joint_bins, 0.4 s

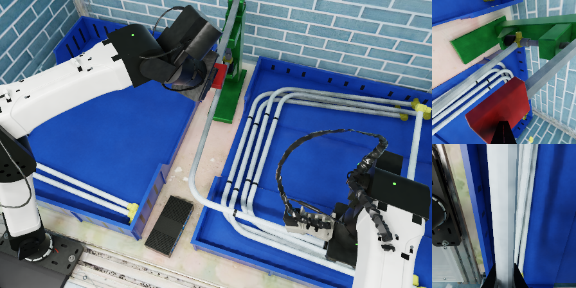R joints -7 64 58 -85 0 -94, 153 -324 158, -3 0 -100, 100 -6 -3, 13. L joints -42 111 114 -53 -19 -108, 414 7 267, 66 -16 -73, 70 -22 68, 0. Camera -63 -160 800, 50 17 -85, 29 -96 -1

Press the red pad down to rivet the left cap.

128 128 128 128 128 128 0 129 133 137 121 131 127 1
